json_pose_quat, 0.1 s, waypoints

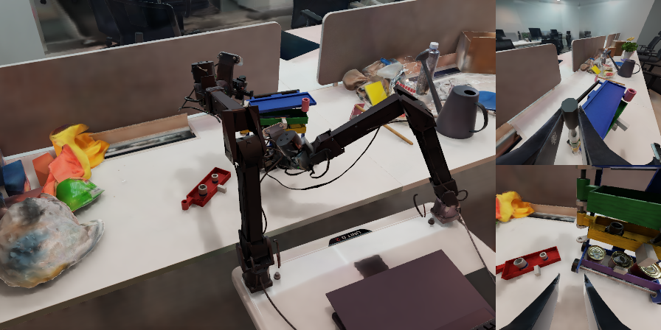R 339 123 129, 88 22 -43, 24 -97 0, 33. L 476 139 316, 52 -83 -20, -84 -54 2, 20. Camera -663 619 930, 73 -32 -60, -40 -92 0
{"right": {"position": [0.339, 0.123, 0.129], "rotation": [0.066, -0.838, -0.102, -0.532], "gripper": 0.033}, "left": {"position": [0.476, 0.139, 0.316], "rotation": [0.312, 0.681, -0.366, 0.552], "gripper": 0.020}}

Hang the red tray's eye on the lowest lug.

{"right": {"position": [0.334, 0.157, 0.114], "rotation": [0.102, -0.826, -0.157, -0.531], "gripper": 0.034}, "left": {"position": [0.476, 0.138, 0.317], "rotation": [0.309, 0.680, -0.368, 0.554], "gripper": 0.005}}
